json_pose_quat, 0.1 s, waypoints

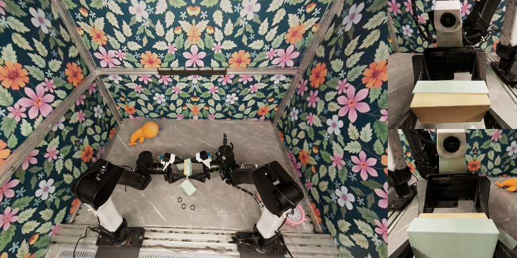R 265 2 155, -7 99 -12, 100 6 -5, 82. L 263 35 155, 4 -100 -5, -100 -4 2, 76. Camera -103 -46 853, 67 5 -74, 4 -100 -3
{"right": {"position": [0.265, 0.002, 0.155], "rotation": [0.496, -0.526, -0.534, -0.438], "gripper": 0.082}, "left": {"position": [0.263, 0.035, 0.155], "rotation": [0.483, 0.528, -0.496, 0.492], "gripper": 0.076}}

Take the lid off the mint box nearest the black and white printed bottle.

{"right": {"position": [0.265, -0.013, 0.158], "rotation": [0.496, -0.521, -0.537, -0.441], "gripper": 0.079}, "left": {"position": [0.264, 0.035, 0.155], "rotation": [0.481, 0.528, -0.493, 0.497], "gripper": 0.074}}
